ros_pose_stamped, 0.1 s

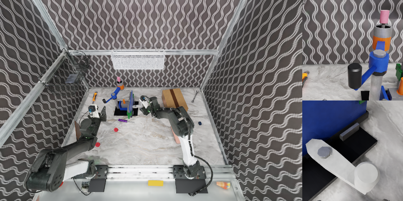R 474 4 44, 54 61 -58, 74 -68 -3, 54. L 359 279 208, 100 -3 0, -3 -100 0, 47. Camera -105 -61 883, 62 0 -79, 0 -100 1
right_pose: {position: {x: 0.4741, y: 0.0038, z: 0.0444}, orientation: {x: -0.815, y: -0.352, z: -0.417, w: 0.195}}
right_gripper: {position: 0.0540}
left_pose: {position: {x: 0.3589, y: 0.2785, z: 0.2078}, orientation: {x: 0.708, y: -0.008, z: 0.706, w: 0.012}}
left_gripper: {position: 0.0473}

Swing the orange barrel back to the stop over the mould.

right_pose: {position: {x: 0.4595, y: -0.0148, z: 0.0930}, orientation: {x: -0.806, y: -0.351, z: -0.436, w: 0.196}}
right_gripper: {position: 0.0541}
left_pose: {position: {x: 0.3589, y: 0.2785, z: 0.2078}, orientation: {x: 0.707, y: -0.008, z: 0.707, w: 0.012}}
left_gripper: {position: 0.0482}
